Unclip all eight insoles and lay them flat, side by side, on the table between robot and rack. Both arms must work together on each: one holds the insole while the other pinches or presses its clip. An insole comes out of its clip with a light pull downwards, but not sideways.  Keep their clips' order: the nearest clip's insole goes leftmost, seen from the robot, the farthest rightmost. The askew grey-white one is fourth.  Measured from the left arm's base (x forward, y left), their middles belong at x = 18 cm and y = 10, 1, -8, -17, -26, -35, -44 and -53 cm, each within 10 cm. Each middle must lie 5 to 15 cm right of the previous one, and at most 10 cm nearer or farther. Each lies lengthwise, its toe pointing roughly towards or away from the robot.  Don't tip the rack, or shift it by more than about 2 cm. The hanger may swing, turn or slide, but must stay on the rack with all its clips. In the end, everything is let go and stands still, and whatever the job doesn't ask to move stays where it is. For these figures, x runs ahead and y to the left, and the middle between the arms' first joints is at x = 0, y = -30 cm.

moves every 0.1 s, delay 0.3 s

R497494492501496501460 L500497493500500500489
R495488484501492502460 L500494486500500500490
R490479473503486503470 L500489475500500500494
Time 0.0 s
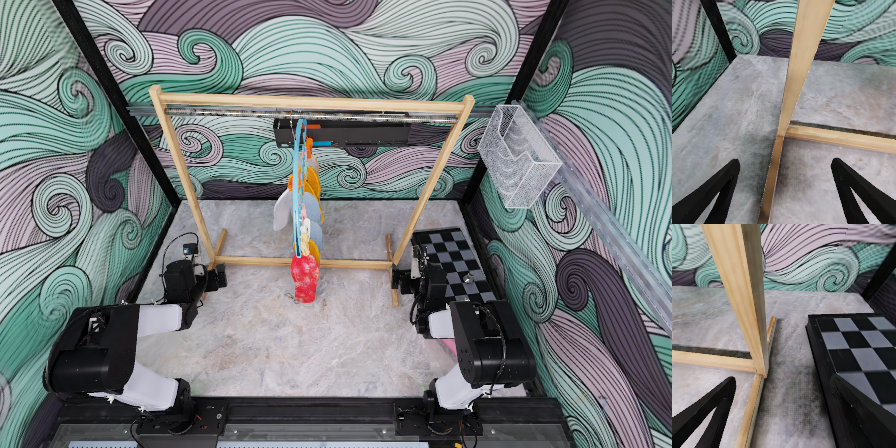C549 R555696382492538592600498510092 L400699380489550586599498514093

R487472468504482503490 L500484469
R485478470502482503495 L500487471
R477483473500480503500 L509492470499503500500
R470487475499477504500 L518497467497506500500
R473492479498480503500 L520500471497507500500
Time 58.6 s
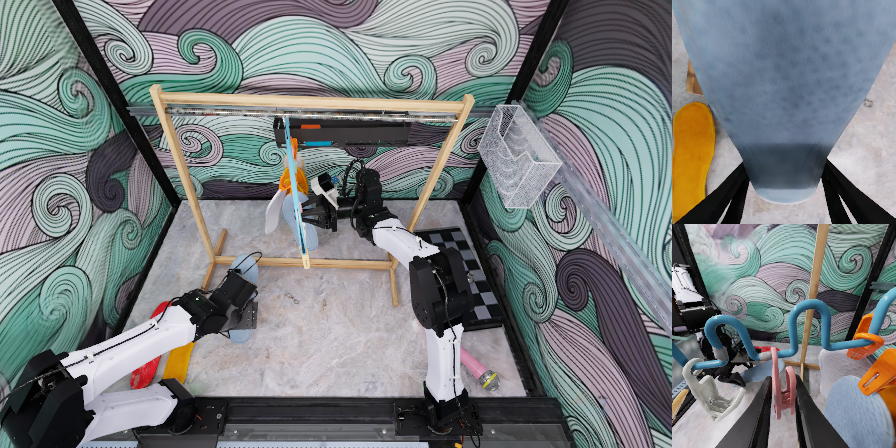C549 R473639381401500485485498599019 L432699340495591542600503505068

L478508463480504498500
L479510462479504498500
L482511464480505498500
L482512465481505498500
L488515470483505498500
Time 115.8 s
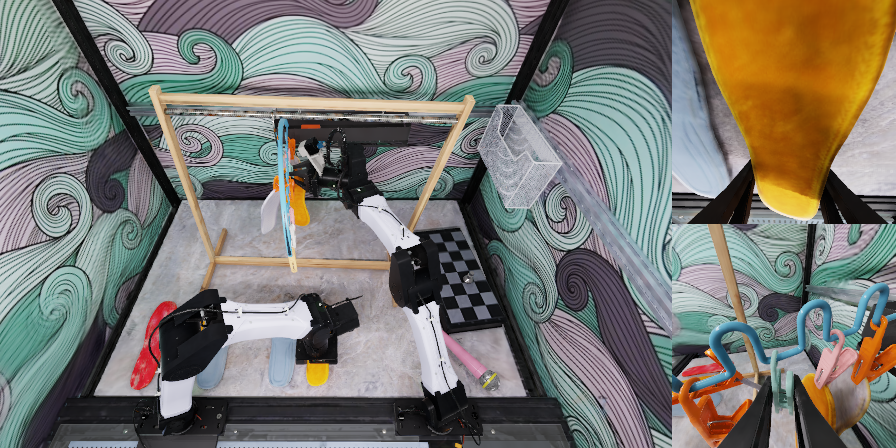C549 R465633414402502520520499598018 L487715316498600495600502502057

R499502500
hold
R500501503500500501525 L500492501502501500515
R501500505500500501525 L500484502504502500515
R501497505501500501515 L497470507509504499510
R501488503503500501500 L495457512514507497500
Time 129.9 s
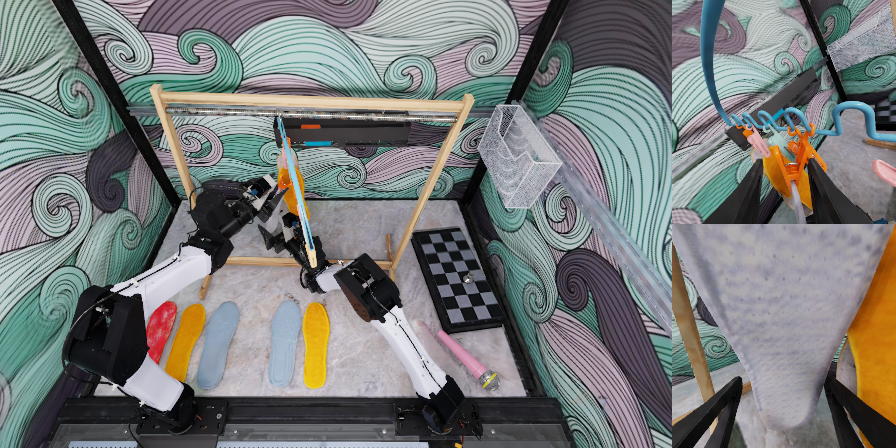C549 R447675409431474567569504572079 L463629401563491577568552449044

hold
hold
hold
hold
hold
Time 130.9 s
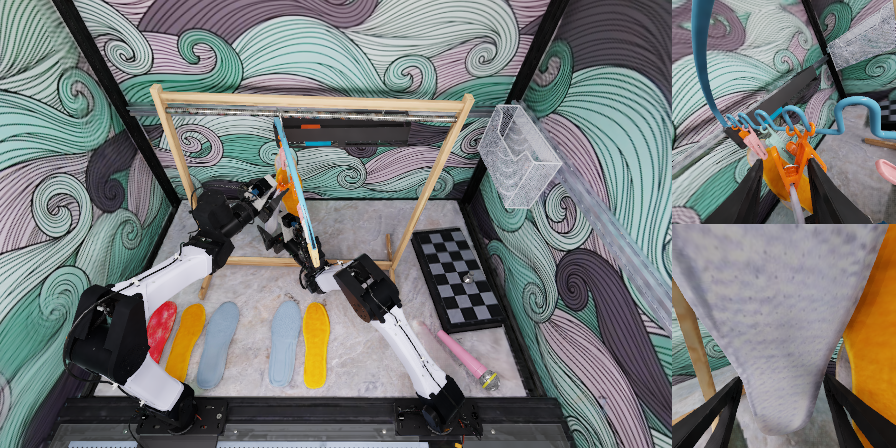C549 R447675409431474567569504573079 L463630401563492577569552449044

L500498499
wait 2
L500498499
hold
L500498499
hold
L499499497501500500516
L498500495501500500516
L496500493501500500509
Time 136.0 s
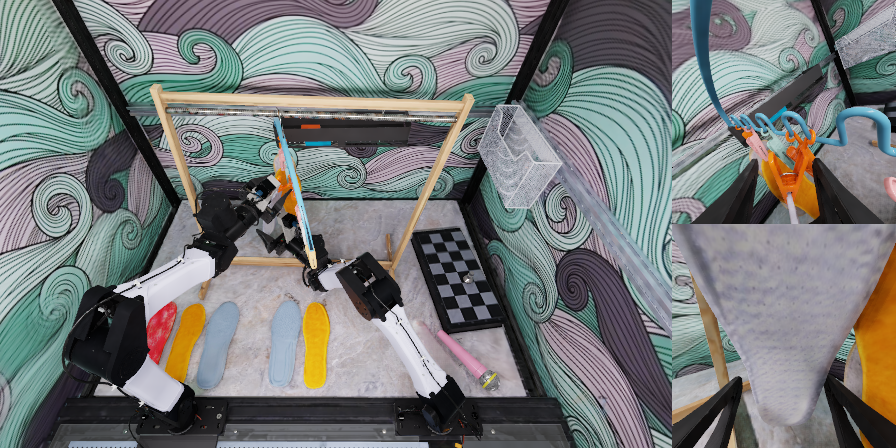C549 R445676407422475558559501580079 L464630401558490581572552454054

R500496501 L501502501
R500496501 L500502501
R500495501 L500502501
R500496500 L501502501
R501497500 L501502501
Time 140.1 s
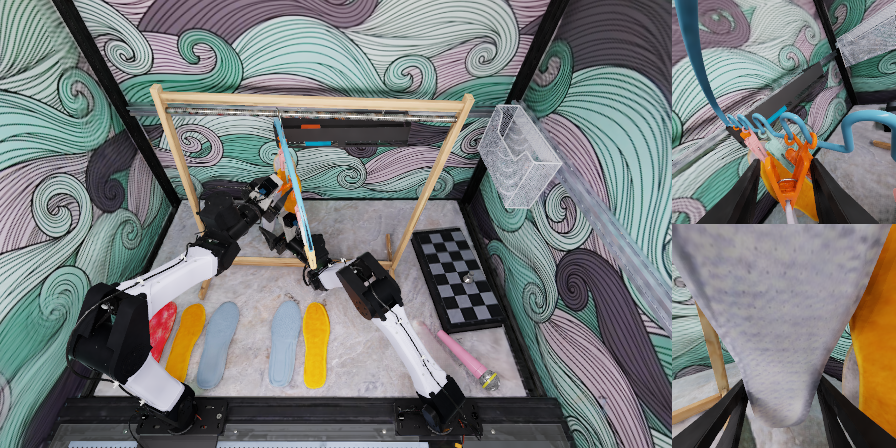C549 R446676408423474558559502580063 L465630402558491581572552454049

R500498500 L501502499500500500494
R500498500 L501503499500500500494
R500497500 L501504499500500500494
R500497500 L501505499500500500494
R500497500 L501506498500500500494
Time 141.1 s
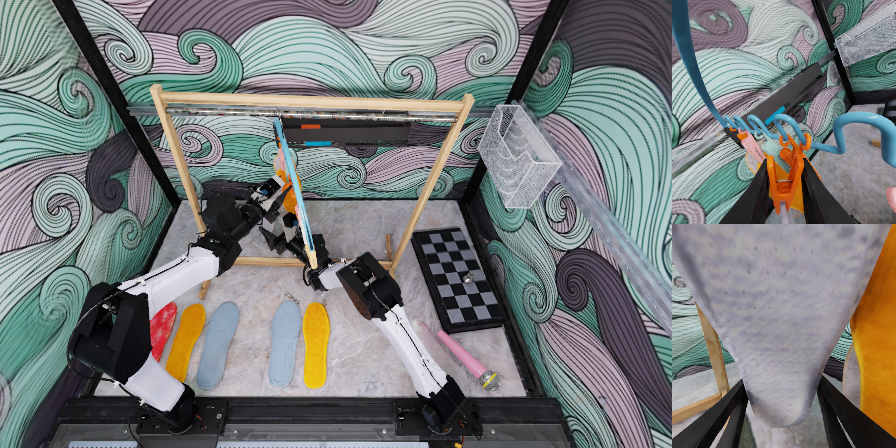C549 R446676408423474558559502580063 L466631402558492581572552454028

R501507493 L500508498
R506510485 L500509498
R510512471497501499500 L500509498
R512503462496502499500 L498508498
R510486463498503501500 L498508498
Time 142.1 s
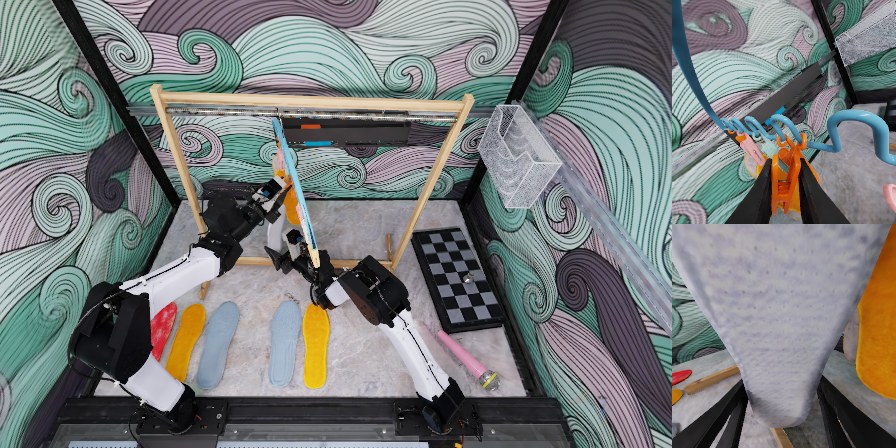C549 R451683393422488561561506579063 L467631402558491581572553455024

R496515480486508494500 L498508499
R493515477485508493500 L498508499
R493517475482510492500 L498508499
R494521470479511490500 L498508499
R492521465477511489500 L497508499
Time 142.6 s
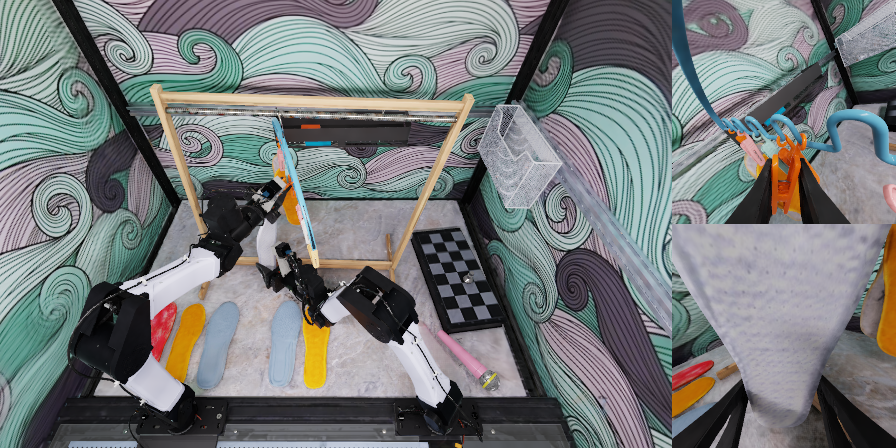C549 R447685379425503566566514574063 L466631402558491581572553455024

R495522465477511488500 L495508499
R498524468476512487500 L493508499
R499521470476512487500 L493508499
R498516471477512488500 L492508499497501500500
R500513469477512488500 L491508499497501500500
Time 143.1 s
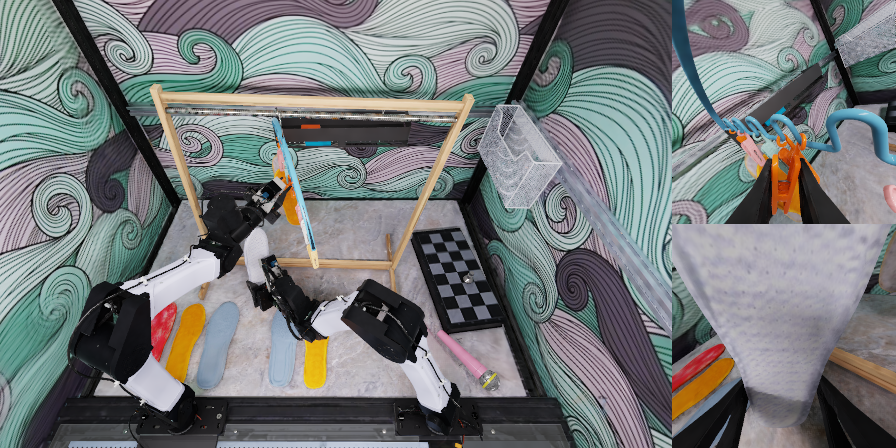C549 R443691364432529568574523564063 L466631402558490581572554456024

R501513468477512488500 L491508499497500500500
R503513467477512487500 L493507499496500500500
R504513466477511487500 L495505498497500500500
R505513466477511486500 L495503498
R506517465476511485500 L495503498
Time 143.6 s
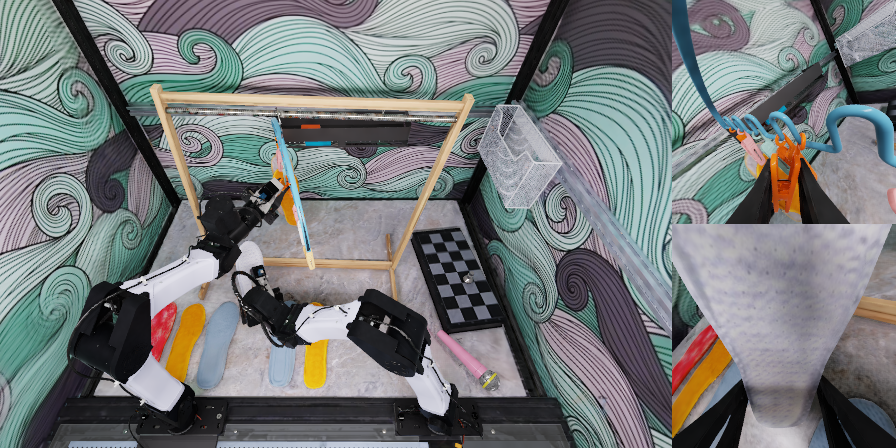C549 R440696351445557561583528548063 L465632402558490581572553455023

R507523463475510484500 L495503498
R508532461474509482500 L495503498
R511537459473508480500 L495503498
R511535458473508480500 L496502498
R511532457474508481500 L498500498
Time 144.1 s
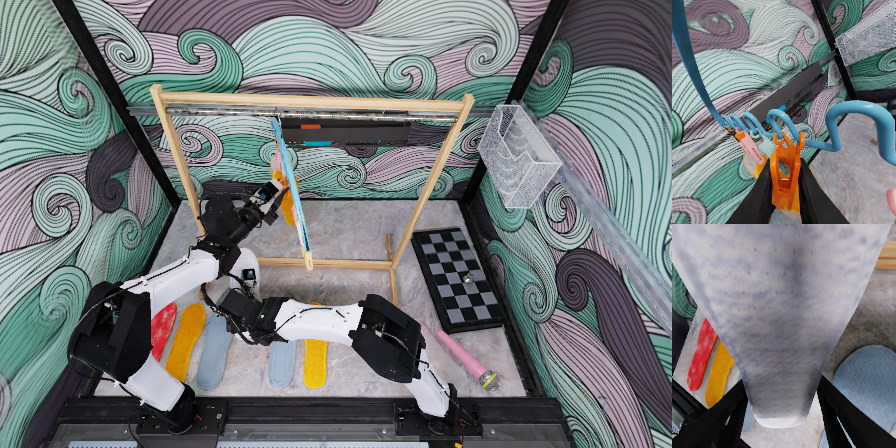C549 R438693340458577548590531531063 L465632402558490581572553455023

R511530457474508481500
R511532457474507481500
R512533460475507482500
R514530468480505484500
R514530475484504486500
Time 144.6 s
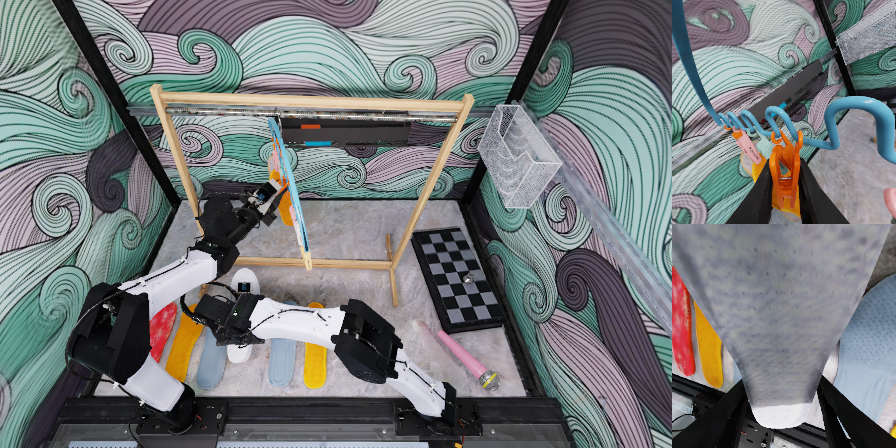C549 R437698327474593525596523514063 L464633402557491581572552455023

R512529481487503488500
R508529486490502490500
R507529489491502490500
R506525491493501491500
R506523492494501492500
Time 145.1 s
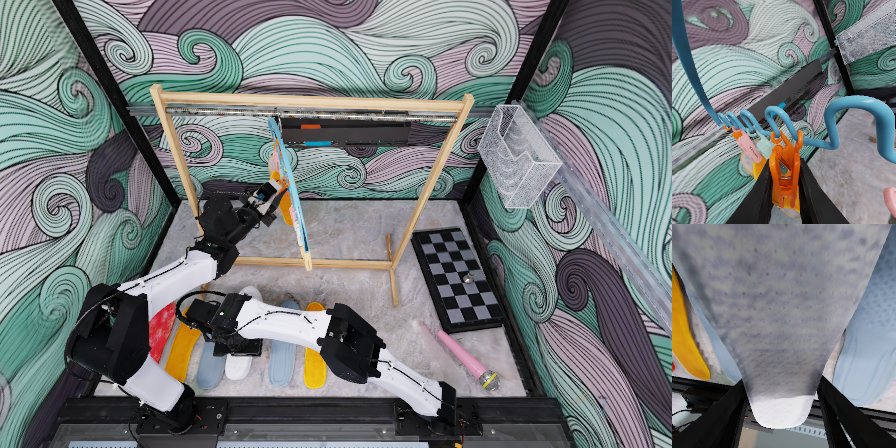C549 R438704318485599506599515504063 L464633401558492581572552454023

R507522493495500493500
R506523494495500493500
R506525495496500493500
R506523497497500493500
R507520498497500493500
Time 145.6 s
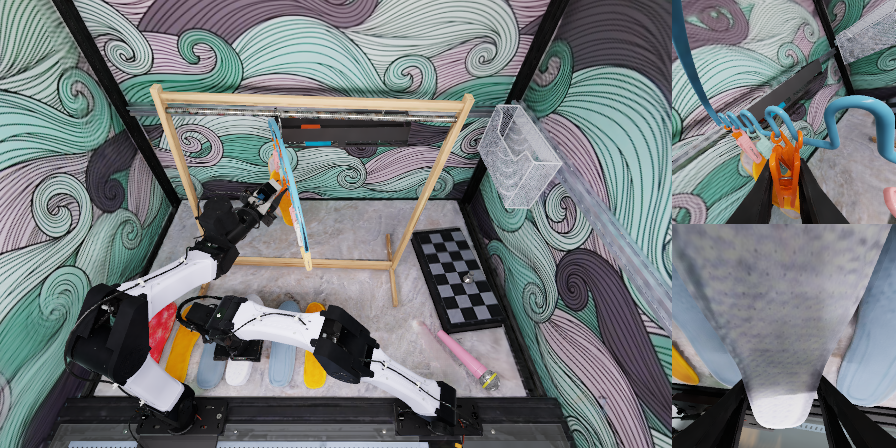C549 R438708316488599500599512502063 L464633401558492581572552454023

R506516499498500494500
R506515499498500494500
R507515499499500494500
R507516499499500494500
R507516500499500494500
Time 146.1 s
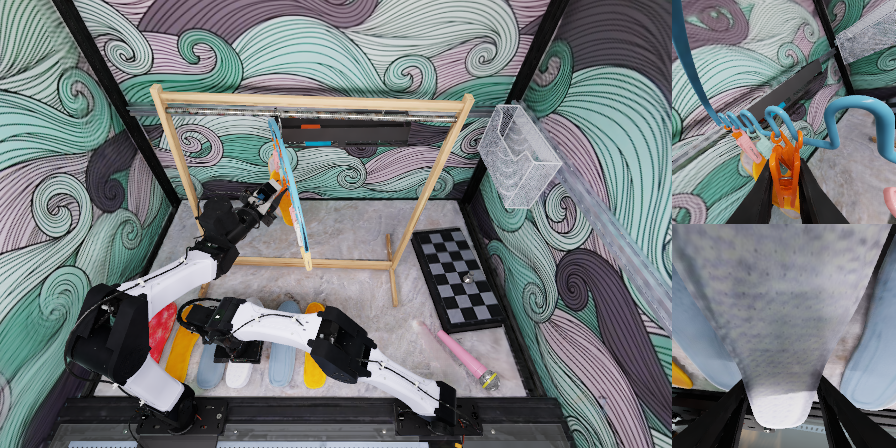C549 R438710315490599497599510501063 L464633401558492581572552454023

R507516500499500494500
R507516500499500494500
R507516499499500494500
R507516500499500494500
R507514500499500495500
R505511500499500496500
R505509500500500496500
R505509500500500496500
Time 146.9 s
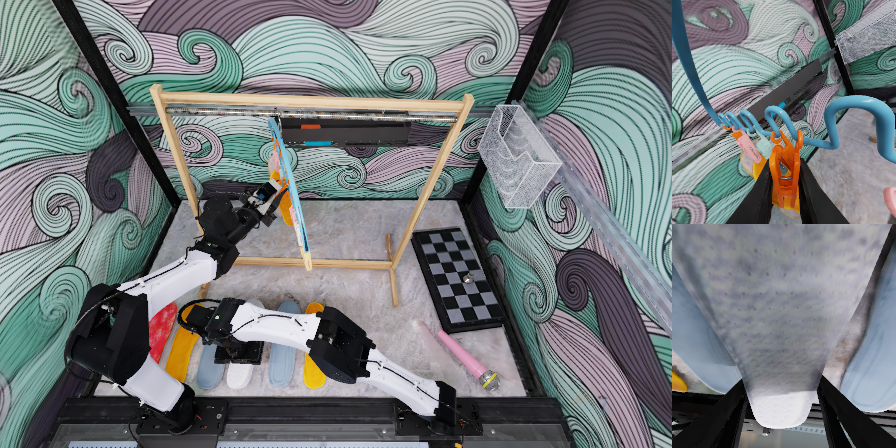C549 R439712315491600497600509501063 L464633401558492581572552454023

R505509500499500496500
R505509500499500496500
R505509500500500496500
R504510500500500497500
R504510500500500497500
R504510500500500497500
R505510500499500496500
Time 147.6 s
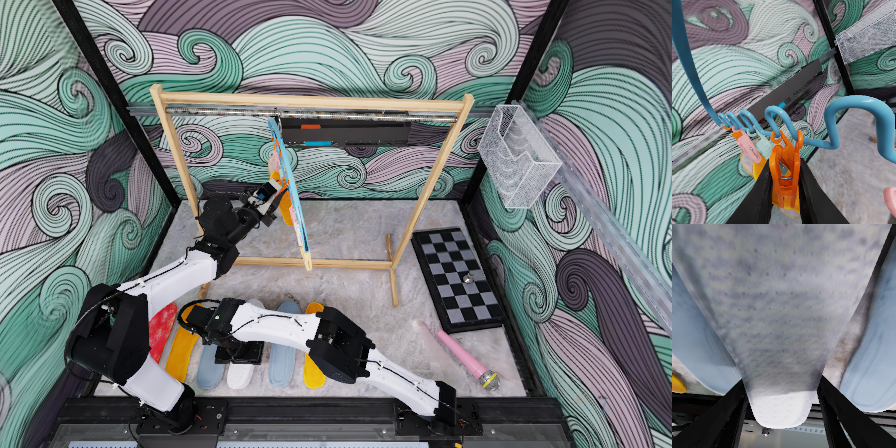C549 R439712315491600497600509501063 L464633401558492581572552454023

R505510500499500496500
R505510500500500496500
R504508500500500497500
R504507500
R504507501
R504498501502500497522 L499499501500500500519
R504490502505499497522 L498499501500500500519
R505480508513498497513 L498498501500500500511
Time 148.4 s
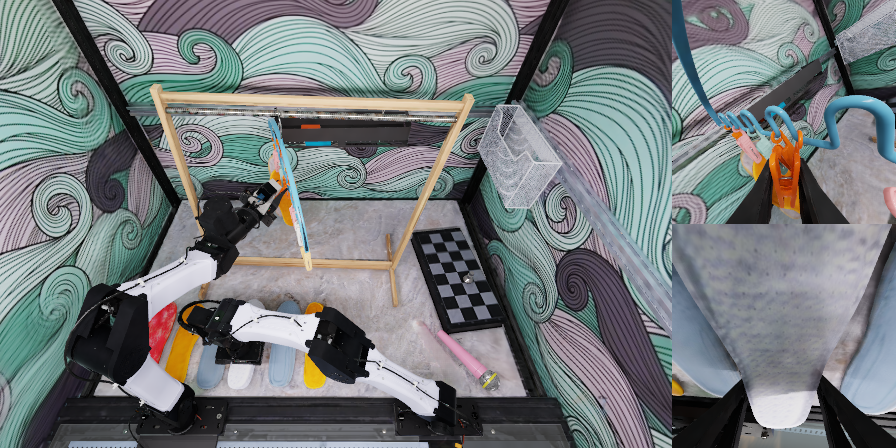C549 R439712315492600497600508501063 L464633401558492581572552454023

R505471514520498498500
R508471527525497498500 L498499495
R509467536529496499500 L495499491
R511470546530496500500 L490501483
R511474552531495500500 L487502477
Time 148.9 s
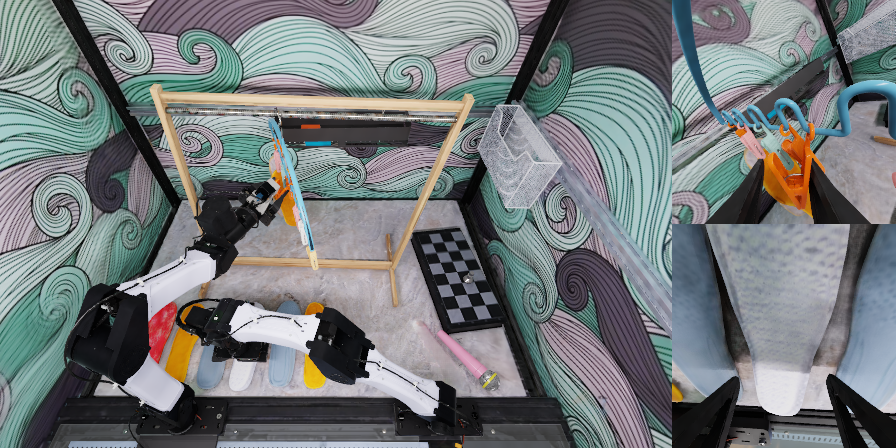C549 R440710318495600506600505502084 L463633402557492582572552455042

R506480542525496501500 L491503482
R505480544524497501500 L492502482
R503479542523497502500 L493503484
R502480532518497502500 L495505488
R499480522513498502500 L499501493
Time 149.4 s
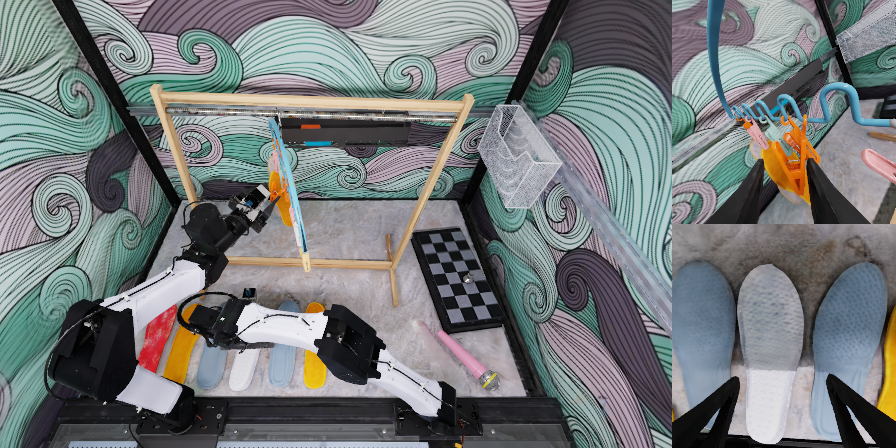C549 R444706330496594534600502507085 L458633396556492582573552456042

R497480513509498503500 L502501497
R497482508507498502500 L503503498
R499483506506498502500 L503503499
R500484505505499501500 L502503499
R500484505505499501500 L502503499
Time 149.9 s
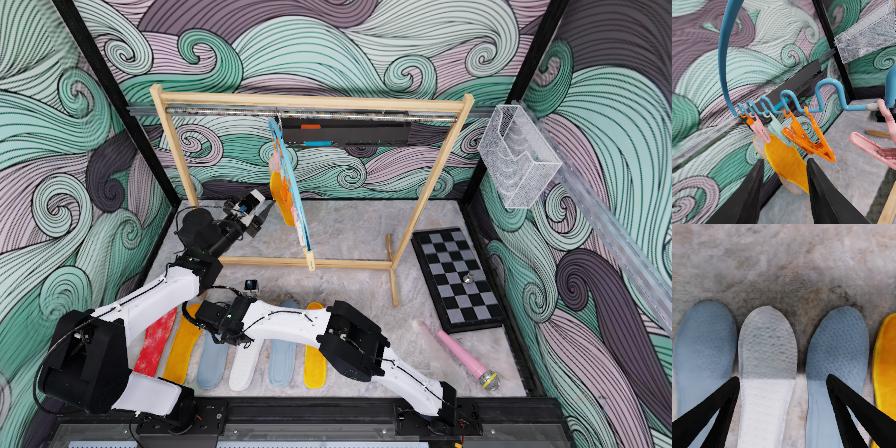C549 R445705338495589546600501509085 L455633392556492582573552455042

R500484505504499501500 L502503499
R500484505504499501500 L502503499
R500484505504499501500 L503503499
R500484505504499501500 L502502499
R500484505504499501500 L502501499
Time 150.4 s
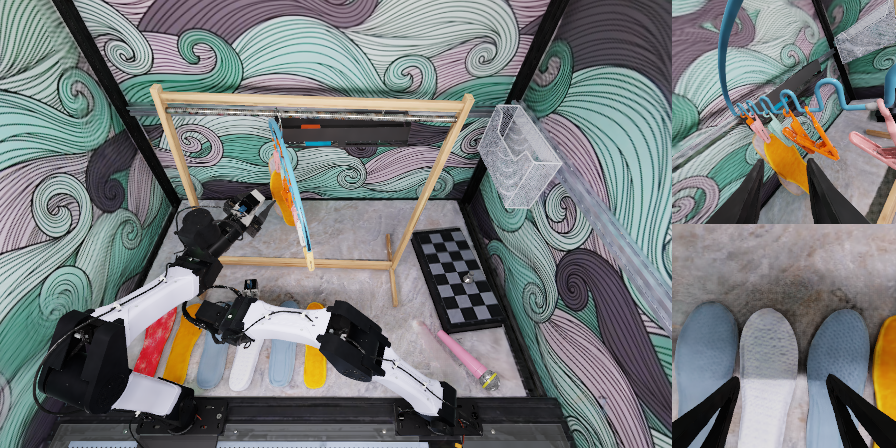C549 R445705338494588547600501510085 L455633392557492582572552455042

R500485504504499501500 L502501500
R500488503503500501500
R500493502
hold
hold
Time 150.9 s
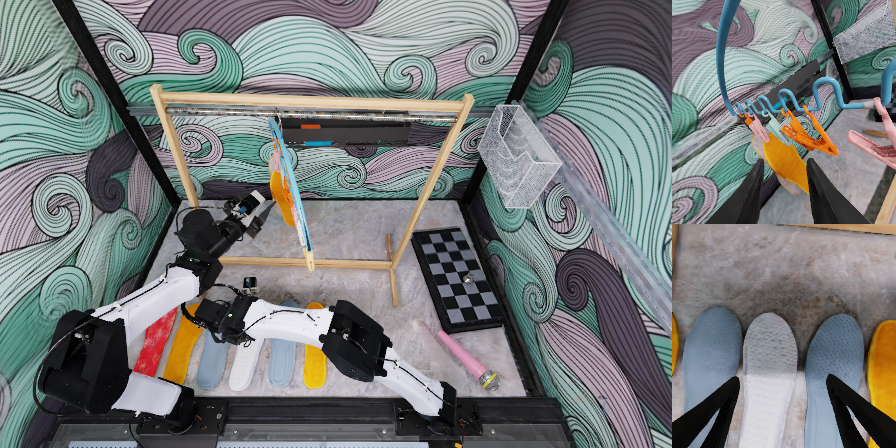C549 R445702339493587549599502511085 L456633392557492582572552455042

hold
L501502500
L501502500
L501502500
L501502500
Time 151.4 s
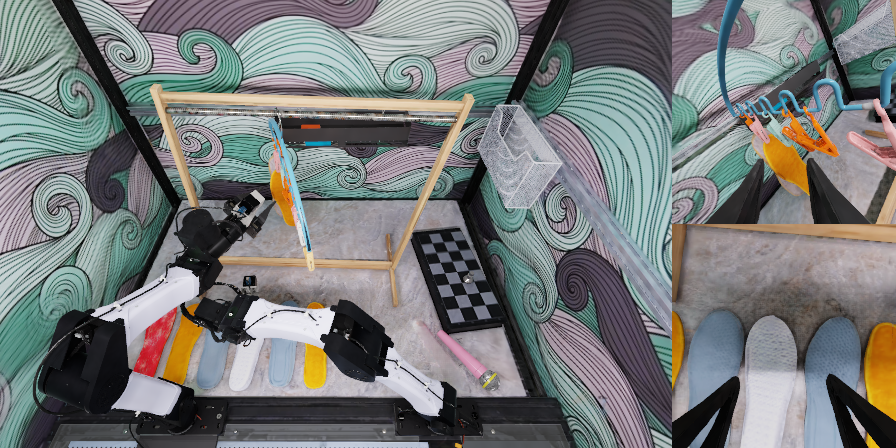C549 R445701339493586550599502511085 L456633392557491582572552455042

L501502500
L501502500
R500502499 L501502500
R500502499 L501502500
L501502500
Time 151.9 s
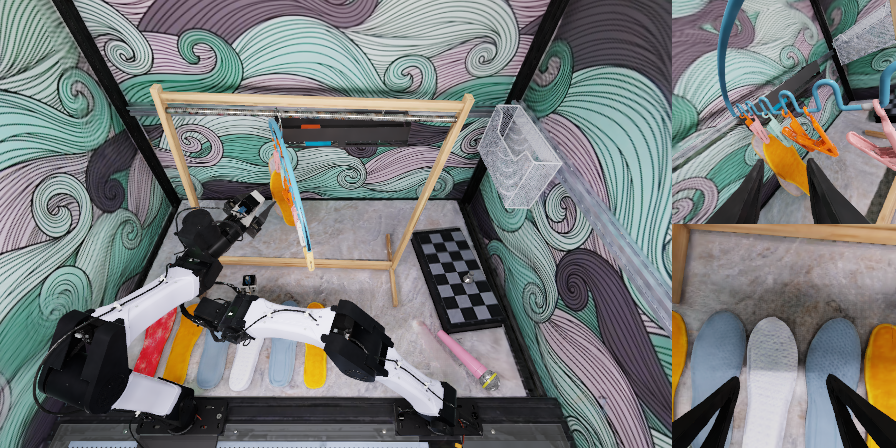C549 R444700340492586550599503511085 L456633392557491581572552455042

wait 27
R500501503504499500500 L499498504
R500501506508499500500 L498497508
R501500512516498500500 L497493515
R499494519522497501500 L496487521501501499500
R500484529527496503500 L492481525500502495500
R500471540530495506500 L489482527499504491500
R501461548530495508500 L489487523497505489500
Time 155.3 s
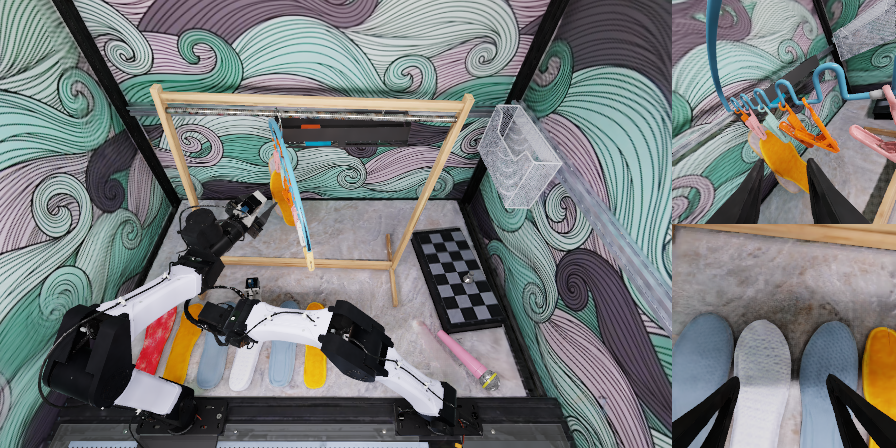C549 R447705341496583556599497511085 L456636395557494582572552453042

R502457553529495509500 L491489519496506487500
R502458552526497509500 L495487513498507488500
R503460550524497508500 L497482511499507488500
R502460548523496507500 L497481511500506488500
R503460548523496507500 L496482512500506488500
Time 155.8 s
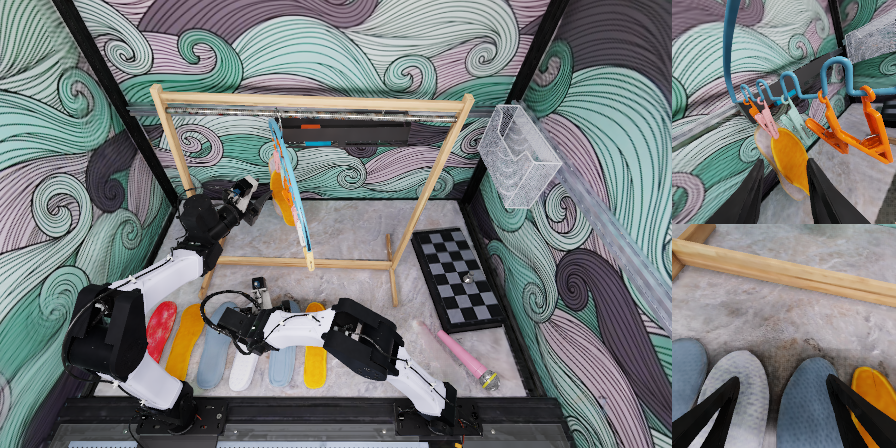C549 R453705353493564576598491516085 L451636405558494581576541449042

R504458550523496507500 L497484512500505488500
R504456550523496507500 L498485513499505489500
R503454549523496507500 L499484512499505489500
R499458537519496507500 L499482509501504491500
R498462536518496507500 L499483509501504491500
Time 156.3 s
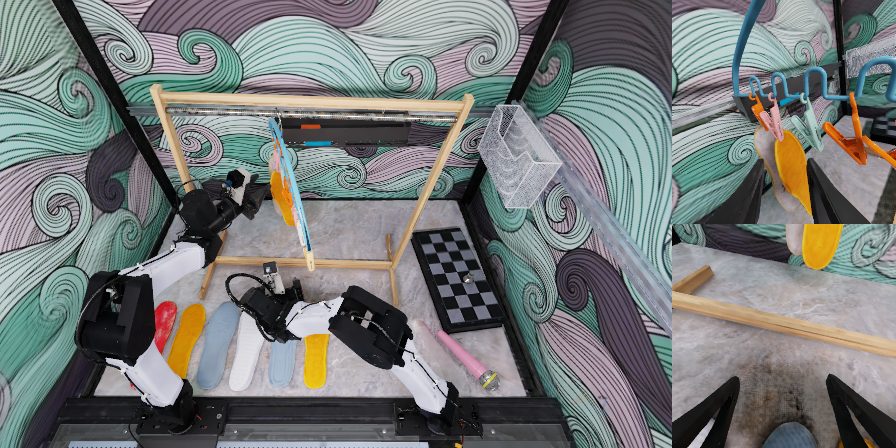C549 R458701370490546588598488517085 L450637410561491579578526443042

R499468537516495505500 L501484510501504491500
R502472542516495504500 L501485513500504490500
R501482535512495503500 L500486510501503492500
R498482535512494503500 L500486510501503492500
R494476536514493503500 L501485510501503492500
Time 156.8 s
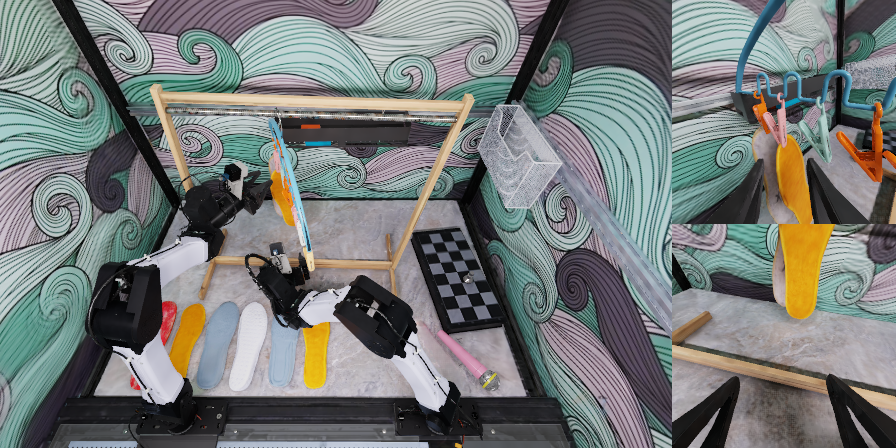C549 R462690386488527595598488516085 L450637415563488576577514438042

R493471539515493504500 L501484511501503492500
R494474531513494504500 L500485508501502494500
R493475527512494504500 L500486506502502495500
R489477523511494504500 L500486504502502496500
R488478524511494504500 L500487505503502496500
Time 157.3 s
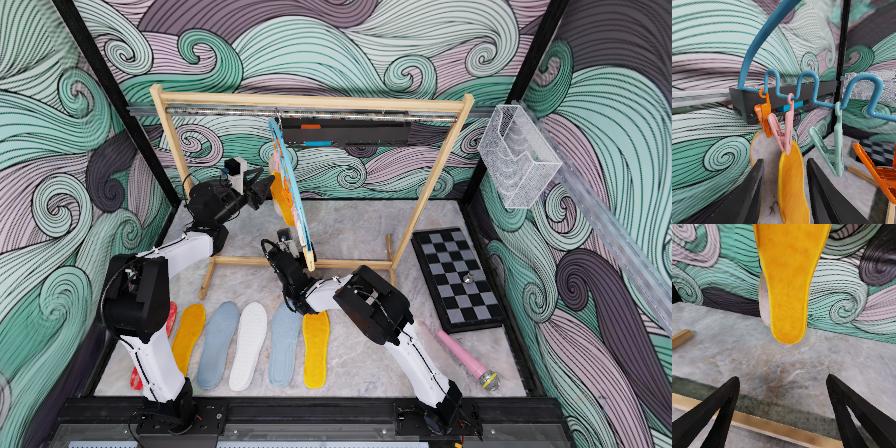C549 R465688400487517598598485516085 L451637419564485575576504436042

R491480522510494503500 L500488504503502497500
R494482520509495503500 L500487504503501497500
R494484513508495503500 L499486503503501498500
R492485511507496503500 L499485502504501499500
R491485510507496503500 L499486502504501500500
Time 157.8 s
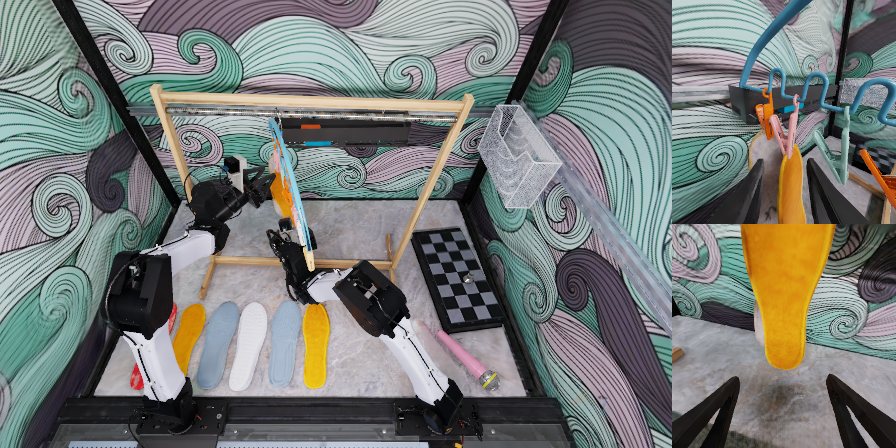C549 R465684408485509598597484517085 L451637420565484575575499434042

R491485511507496503500 L499488501504500500500
R493486512507496503500 L499489502504500500500
R494486513507496503500 L498490502504500500500
R494487511507496503500 L498489502504500500500
R494487508506496503500 L498489502504500500500
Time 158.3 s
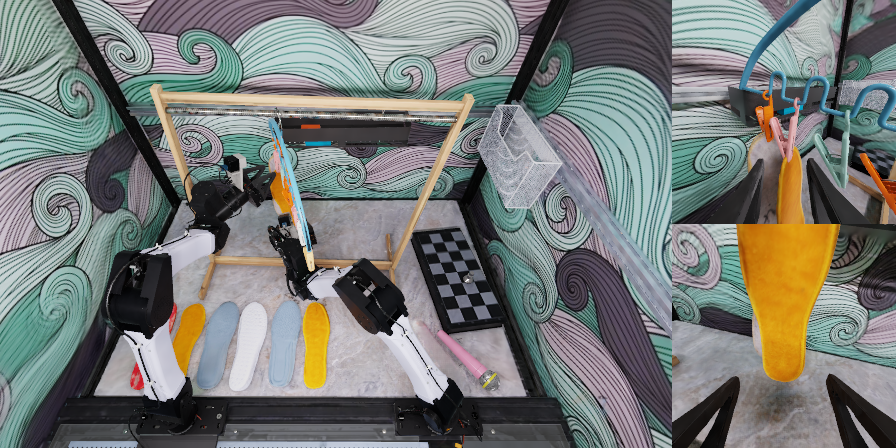C549 R464682412484505599597484517085 L452636421565483574575498434042

R494488505506496503500 L498489502504500500500
R494488504505496504500 L498489502504500500500
R494488504505497504500 L498489502504500500500
R494489504505497504500 L498490501503500500500
R495489504505497504500 L499493500
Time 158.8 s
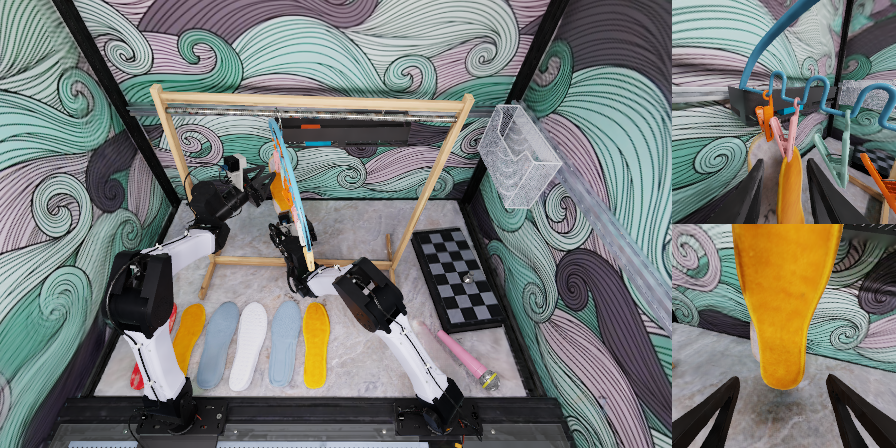C549 R464681414483503599597483517085 L452636421565483574575498434042

R495490504505497503500 L499497500
R495490503505497503500
R495490503504497503500
R495490503504497503500 L500498500
R495491503504497503500 L500498500
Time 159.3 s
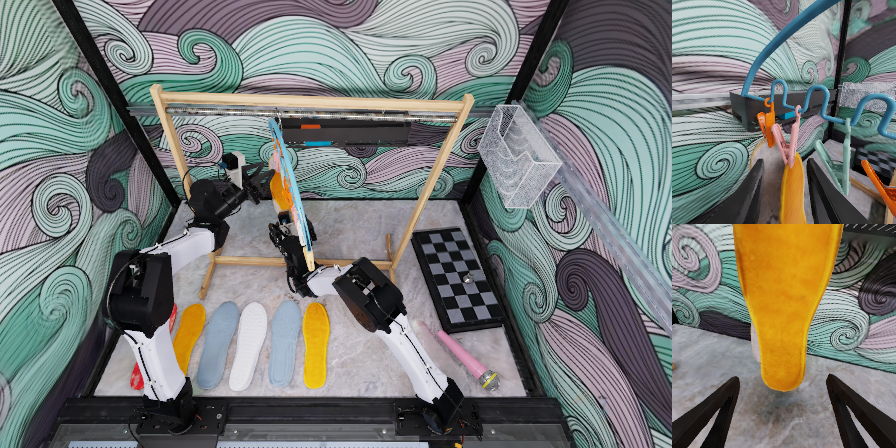C549 R464681414483502599597483517085 L451634421565481574575500434042

R495491503504497503500
R495491503504497503500
R495491503504497503500
R495490503504496503500
R495491503504497503500
R497493503503498503500
R498495502503498502500
R498496502
R499497501
R499498501
R499498501
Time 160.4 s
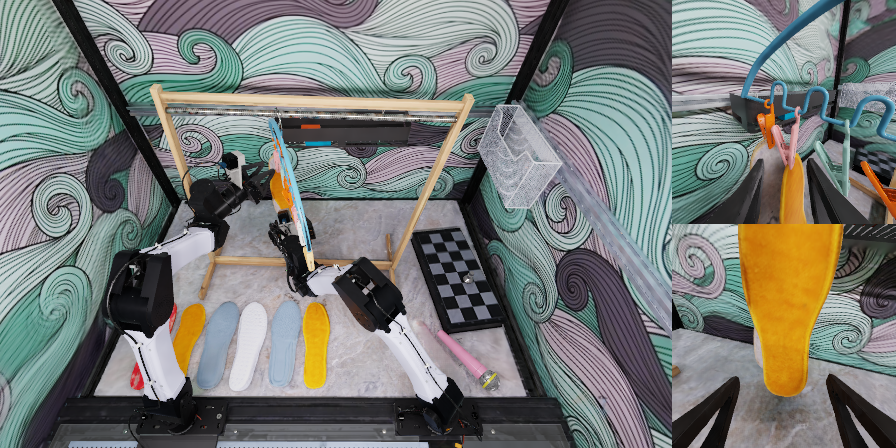C549 R463679414481500598597485518085 L451634421565481574575500434042

R499499501
R499499501
R499499501
R499499505501499500495 L502499502
R499499509501499500495 L505498505501500500500
R498499515 L510498510501501501500
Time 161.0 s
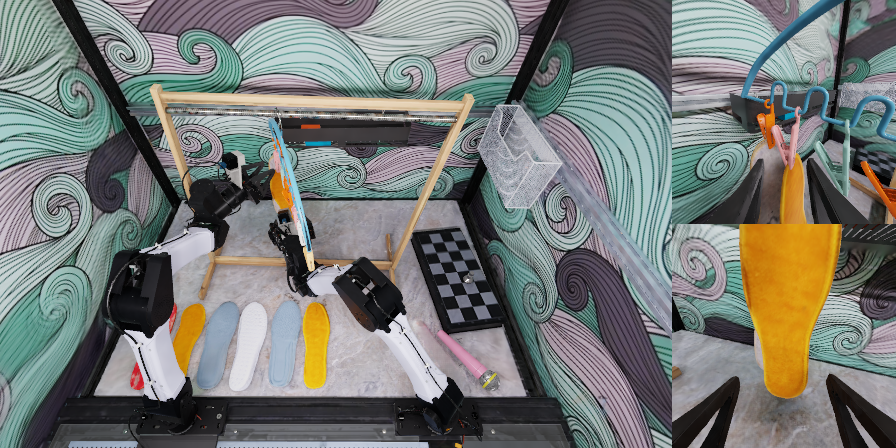C549 R463679414481499598597485519085 L451634421565481574575500434042

R498499518 L513501513
R498501514 L512505511
R498503511 L513507509498501502500
R497505510 L513507508498502502500
R496504510 L513506508
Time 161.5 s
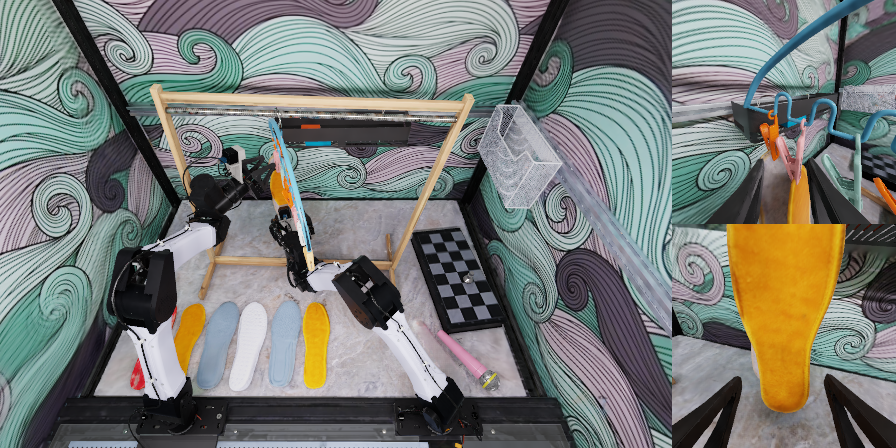C549 R462678419481497598597486519080 L452631424565478573575502434042

R497505510 L512507508
R499505507 L510508505
R499505507 L511508505498501502500
R498504507 L511507506
R498503508 L511507506
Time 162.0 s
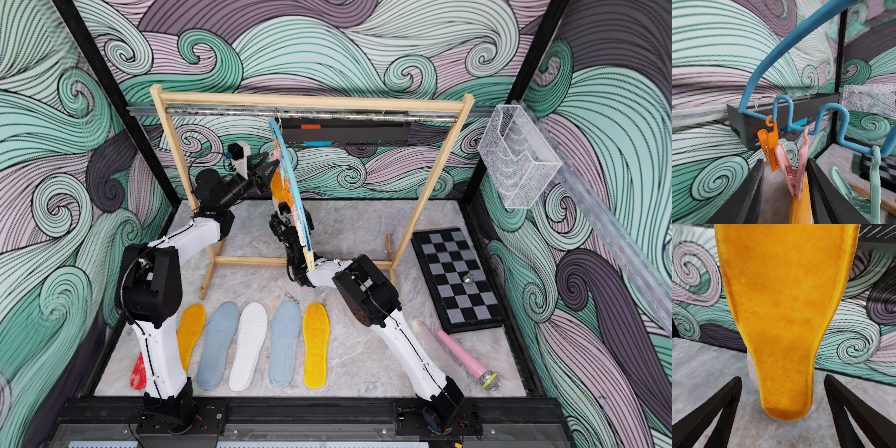C549 R462678423480496598597486519080 L454630427566479572574503433042

R499504505 L510508504
R499505503 L508509502
R499505501 L506508501
R499504501 L506508501
R499503501 L506507501
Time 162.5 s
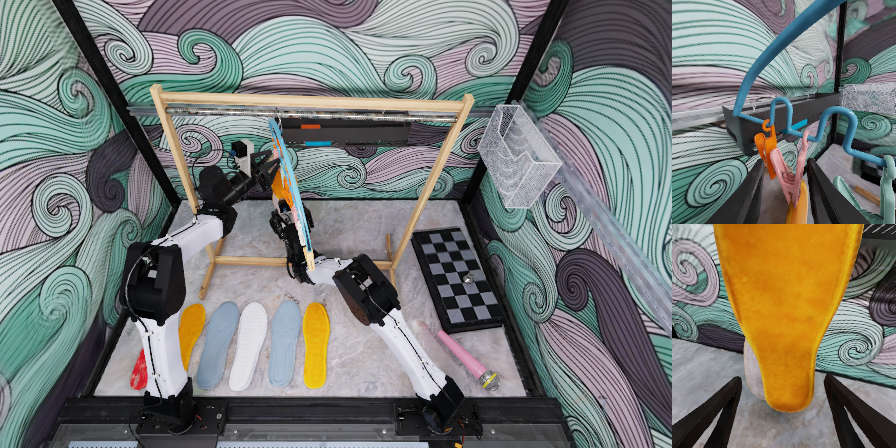C549 R461678425480497598597486519080 L456630429567479571574504432042

R499503501 L506507501
R499503501 L505507501
R499503501 L505507501
R499502501 L506507501
L506507501
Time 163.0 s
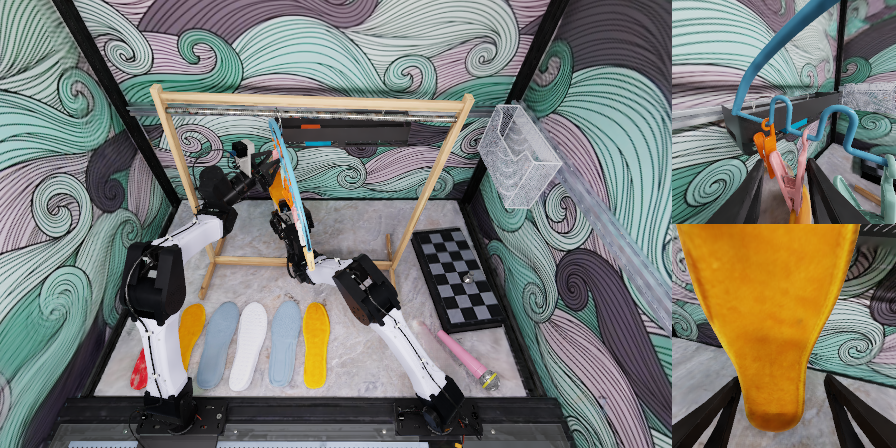C549 R461679425480497598597486519080 L456630429567479571574504432042

L505507501
L506507501
L506507501
L506507501
L505507501
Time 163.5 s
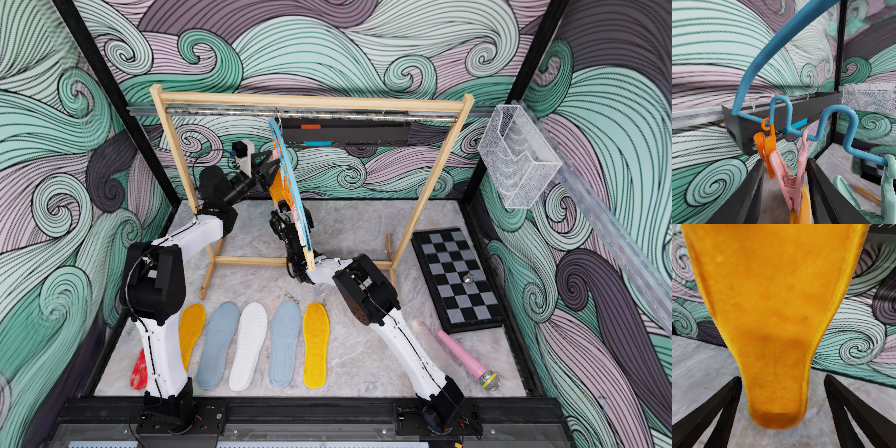C549 R461679425480498598597485520080 L456630429567479571574504432042

L506507501
L505506501
L504505501
L503505501
L503505501
L503504501
L503504501
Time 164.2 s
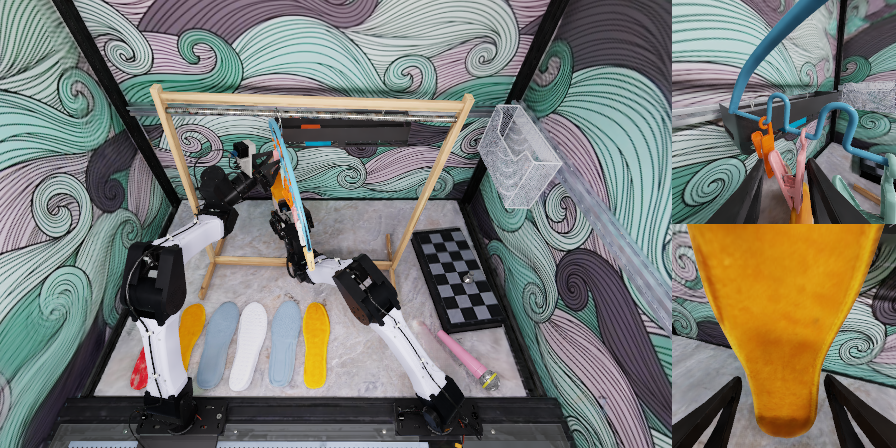C549 R461679426480498598597485520080 L457631429567480571573504432042

L503504501
L503504501
L503504501
L502504501
L501503501
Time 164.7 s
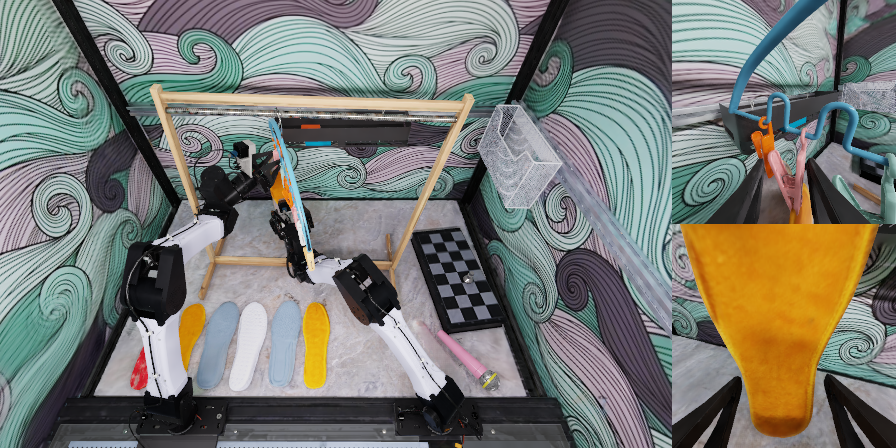C549 R461679426480498598597485520080 L457631429567480571573504432042

L500502501
hold
hold
R500500500500500500495
R500500500500500500495
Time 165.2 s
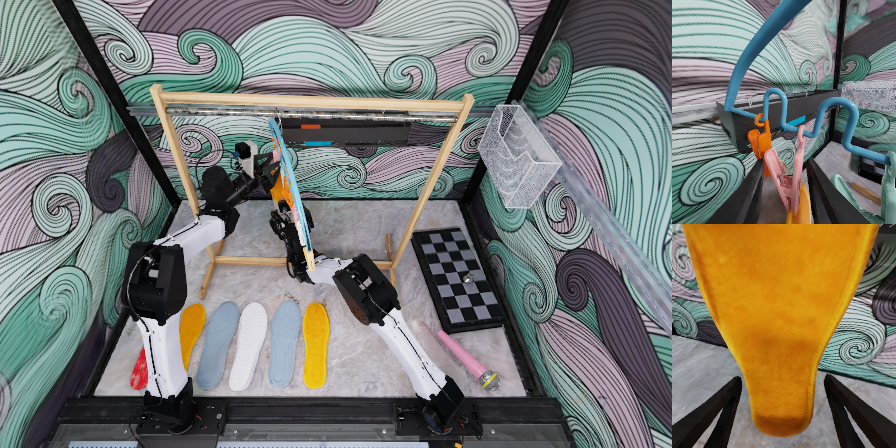C549 R461679426480498598597485520080 L458632429568481571573504432042

R500500500500500500494
R500500500500500500494
R500500500500500500494
R500500500500500500494
R500500500500500500494
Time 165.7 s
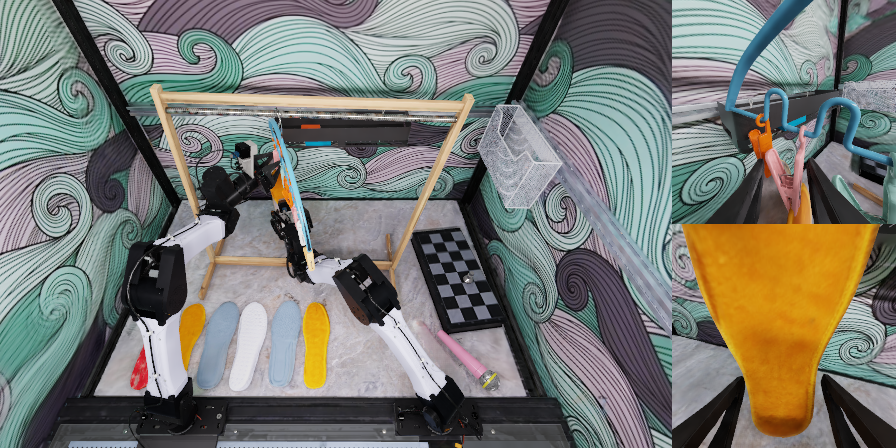C549 R461679426480498598597485520073 L458632429567481572573504432042

R500500500500500500494
R500500500500500500494
R500500500500500500494
R500500500500500500494
R500500500500500500495
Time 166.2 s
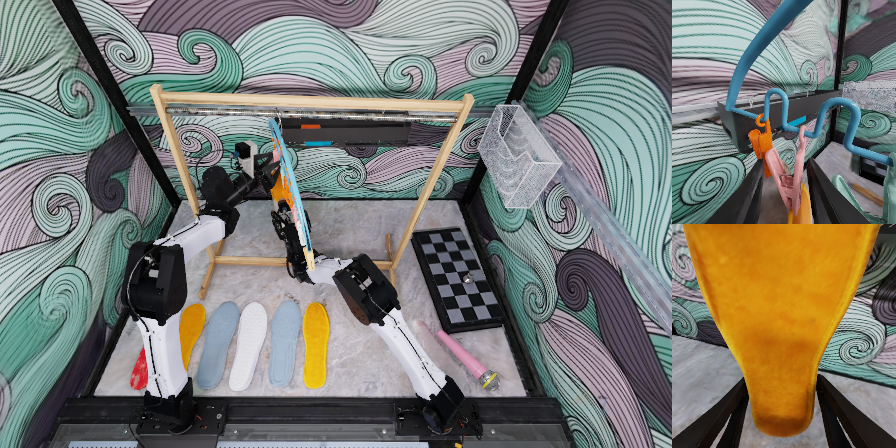C549 R461679426480498598597485520062 L458632429567481572573504432042

R500500500500500500495
R500500500500500500507
hold
hold
hold
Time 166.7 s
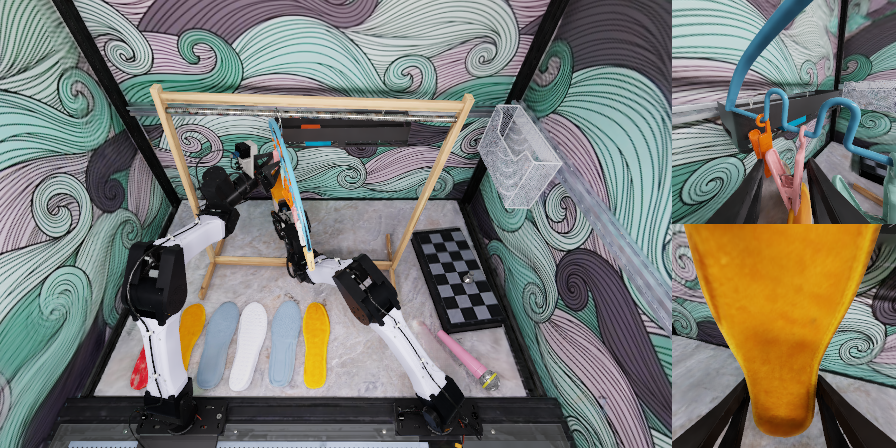C549 R461679426480498598597485520060 L458632429567481572573504432042

L500500502500501500495
L501500503500501500495
L502499504500501500494
L502496503501500500494
L502493501501500500494
L501493499501500500494
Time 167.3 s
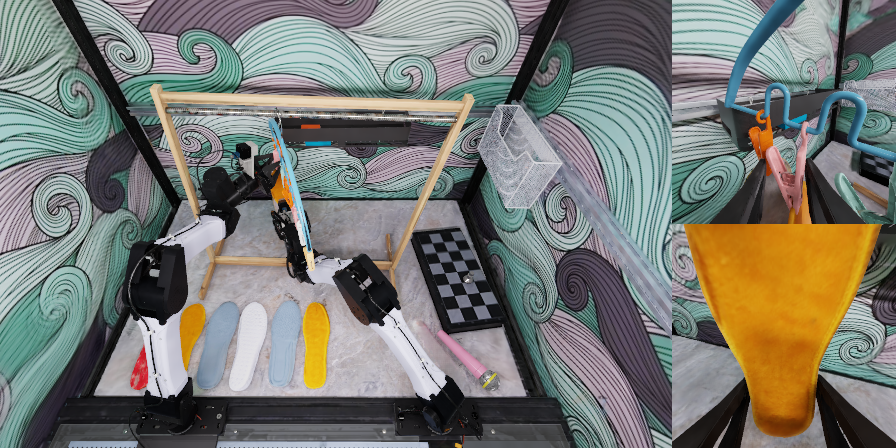C549 R461679426480498598597485520060 L458633430567482572573503432037

L502493499501500500494
L502493498502500500494
L502494498501500500494
L502494497501500500494
L501494497501500499494
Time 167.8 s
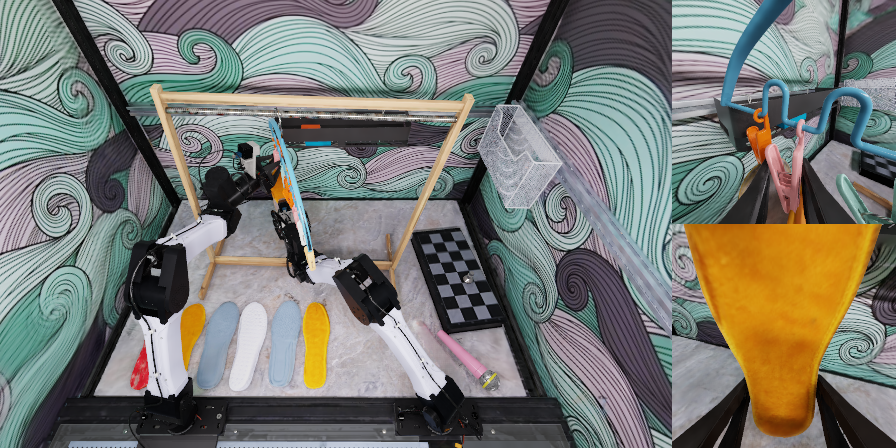C549 R461679426480498598597485520060 L459633430568482571573503432028

L501494497501500499494
R500504499 L501494497501500499494
R499507499 L500494497501500499495
R500513496499500500500 L500494497501500499495
R501519493 L500494497501500499507
